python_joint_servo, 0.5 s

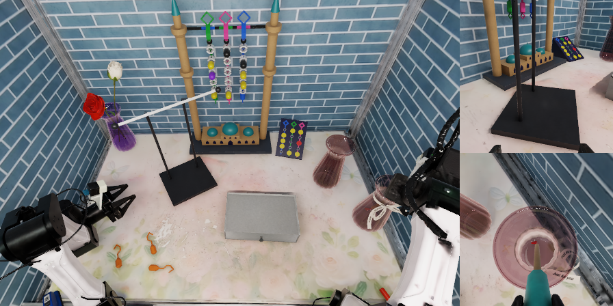R joints -35 67 73 -57 -3 -1, 256 -473 273, 55 -31 -77, -54 -84 -4, 20. L joints 33 114 30 84 81 0, 351 335 133, 66 -75 0, -75 -66 2, 55. Camera -89 -39 847, 65 3 -76, 1 -100 -3
right.servo_j([-0.611, 1.167, 1.276, -0.997, -0.057, -0.010])
right.gripper.move(0.020)
left.servo_j([0.580, 1.988, 0.516, 1.458, 1.421, -0.007])
left.gripper.move(0.055)

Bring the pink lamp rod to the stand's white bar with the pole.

right.servo_j([-0.586, 1.185, 1.520, -1.235, -0.017, -0.010])
right.gripper.move(0.000)
